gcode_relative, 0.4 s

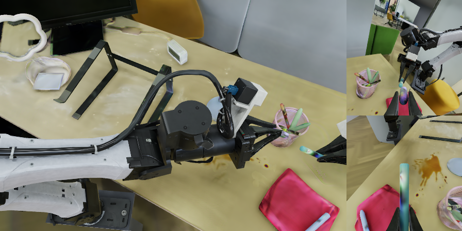R 142 -148 158, -13 86 -49, 99 8 -13, 11. L 139 -3 272, 28 -95 -11, -86 -30 41, 12. Camera -75 148 695, 48 8 -87, 9 -100 -4

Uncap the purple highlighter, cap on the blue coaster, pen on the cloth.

T1 G91 G1 X-0.2 Y-0.2 Z0.1 A0.0 B0.0 C0.0 S0.0
T2 G91 G1 X-0.2 Y-0.1 Z0.3 A-0.3 B0.0 C0.0 S0.0
